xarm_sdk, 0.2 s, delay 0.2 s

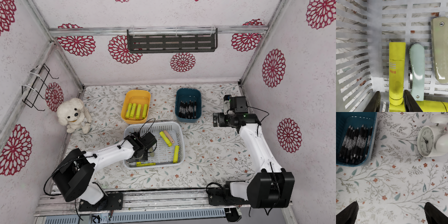R 339 -306 194, 56 0 -83, 1 -100 1, 91. L 207 144 51, 21 14 -97, 5 -99 -14, 33. Camera -113 1 951, 55 -3 -83, -4 -100 1
right.set_servo_cartesian([338.6, -305.8, 194.4, 179.4, -34.0, 0.9])
right.set_gripper_position(840)
left.set_servo_cartesian([206.6, 143.9, 51.1, -172.0, -12.5, 0.9])
left.set_gripper_position(306)

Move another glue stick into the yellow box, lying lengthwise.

right.set_servo_cartesian([338.6, -305.7, 194.5, 179.4, -34.1, 0.9])
right.set_gripper_position(848)
left.set_servo_cartesian([219.1, 139.9, 22.4, -173.1, -14.2, 0.7])
left.set_gripper_position(310)
